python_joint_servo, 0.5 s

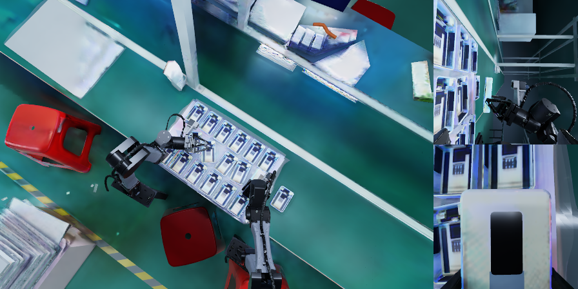R joints 28 75 42 -26 6 34, 287 -180 68, 51 15 -85, -8 -97 -21, 67. L joints -13 105 25 80 53 -90, 326 99 124, 42 -91 -1, 1 0 100, 93. Camera 113 -71 1317, 20 11 -97, 49 -87 0
right.servo_j([0.484, 1.306, 0.734, -0.452, 0.107, 0.587])
right.gripper.move(0.067)
left.servo_j([-0.222, 1.825, 0.430, 1.388, 0.917, -1.572])
left.gripper.move(0.093)

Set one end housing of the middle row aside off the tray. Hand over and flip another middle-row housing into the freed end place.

right.servo_j([0.524, 1.434, 0.763, -0.489, 0.246, 0.577])
right.gripper.move(0.062)
